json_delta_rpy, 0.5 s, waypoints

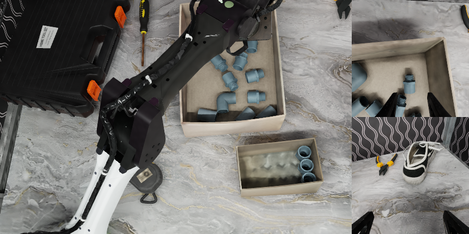R 391 -335 97, 91 -12 -39, -18 -97 -13, 95. L 509 -26 102, 51 -15 -85, -6 -99 14, 46. Camera -1 -5 868, 35 16 -92, 6 -99 -15

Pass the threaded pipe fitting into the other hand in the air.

{"right": {"position": {"x": 0.1, "y": 0.0, "z": 0.2}}, "left": {"position": {"x": 12.6, "y": -5.6, "z": -77.4}, "rotation": {"roll": 2.6, "pitch": 3.6, "yaw": 1.4}, "grip": 0.47}}
